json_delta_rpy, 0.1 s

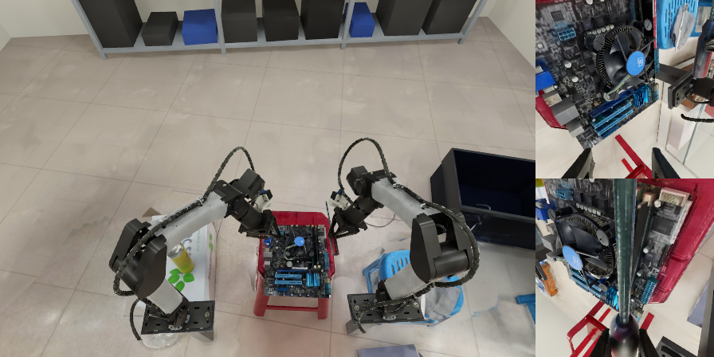R 200 -175 563, -25 50 -83, 4 -85 -53, 23. L 191 21 599, -21 -57 -80, -22 -77 60, 45. Camera -162 30 1423, 56 0 -83, -4 -100 -2

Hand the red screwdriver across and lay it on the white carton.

{"right": {"position": {"x": 5.0, "y": 12.7, "z": 3.0}, "rotation": {"roll": 1.1, "pitch": -0.1, "yaw": 0.1}, "grip": 0.17}, "left": {"position": {"x": -0.7, "y": 5.5, "z": 0.8}, "rotation": {"roll": -1.5, "pitch": 0.2, "yaw": 3.6}, "grip": 0.48}}
